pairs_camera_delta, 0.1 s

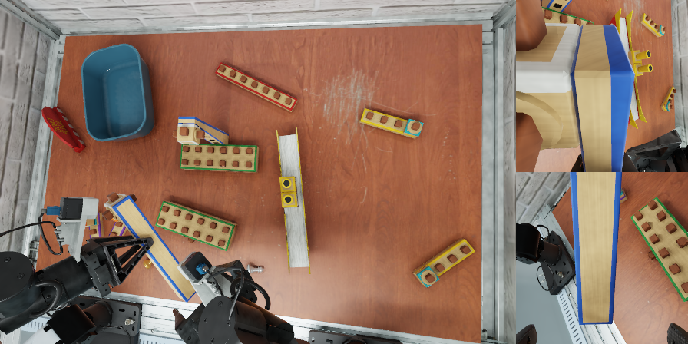R -103 212 504, -69 -5 72, 62 -56 55, 93. L -197 120 487, 69 -32 64, 68 1 -73, 20. Camera 696, -17 -10 -98

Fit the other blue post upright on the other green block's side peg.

R: position x=-5 y=-1 z=+5 rotation rx=+0.0 ry=-0.6 rz=-0.3 grip=-26 | L: position x=+2 y=-3 z=+0 rotation rx=+0.0 ry=+0.6 rz=-0.4 grip=-20
